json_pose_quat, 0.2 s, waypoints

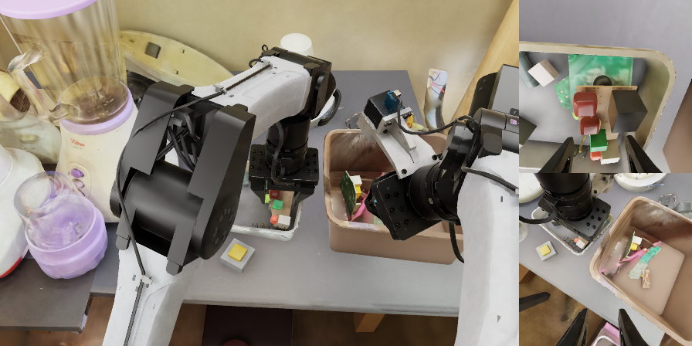R 271 -180 192, 49 26 -83, 45 -89 -1, 29. L 383 -64 42, -3 5 -100, -8 -100 -4, 48. Camera -57 -20 665, 62 -2 -78, -3 -100 0
{"right": {"position": [0.271, -0.180, 0.192], "rotation": [0.074, -0.931, -0.219, -0.282], "gripper": 0.029}, "left": {"position": [0.383, -0.064, 0.042], "rotation": [0.023, -0.999, 0.041, 0.015], "gripper": 0.048}}

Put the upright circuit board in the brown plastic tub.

{"right": {"position": [0.271, -0.179, 0.193], "rotation": [0.076, -0.929, -0.225, -0.284], "gripper": 0.030}, "left": {"position": [0.382, -0.064, 0.021], "rotation": [0.016, -0.999, 0.044, 0.010], "gripper": 0.049}}
